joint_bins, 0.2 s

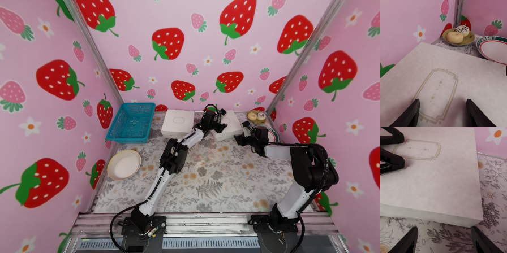R joints 3 107 51 21 -14 -11, 475 -246 64, 79 28 -55, 34 -94 1, 69. L joints -35 151 127 0 19 9, 556 -138 101, 53 -75 -39, -82 -58 -1, 61. Camera -51 89 798, 64 -1 -77, -1 -100 0

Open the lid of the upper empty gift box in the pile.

127 124 123 128 127 127 183 128 128 130 125 128 128 165
